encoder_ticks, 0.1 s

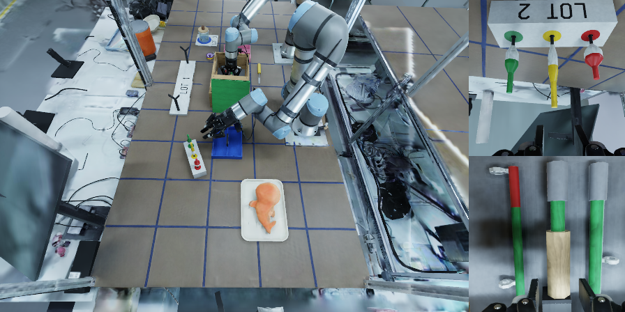R joints 114 -67 109 -133 -89 -244, 458 -20 43, 0 1 -100, -100 4 0, 40. L joints -51 -102 -135 27 75 -171, 576 578 224, 81 32 -49, -37 93 0, 33. Camera 455 1131 1014, -2 -48 -87, -100 -1 3
3346,1284,3284,533,1034,-725,40,1469,884,514,2356,2902,108,33

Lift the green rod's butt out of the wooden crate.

3345,1292,3288,523,1034,-726,40,1469,884,514,2356,2902,108,32
